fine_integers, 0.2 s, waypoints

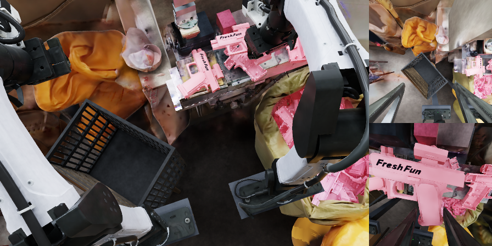R 324 -233 93, 19 10 -98, 13 -99 -8, 47. L 344 231 272, 47 0 -88, -1 -100 0, 92. Camera -10 0 694, 34 1 -94, -30 -94 -12
32427,-23323,9343,-30326,-1795,-2975,4743,34363,23132,27170,30459,-131,7623,9180

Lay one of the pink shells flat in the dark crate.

31455,-18871,8964,-29925,-4441,-2832,3276,34364,23115,27154,30468,-114,7641,9180
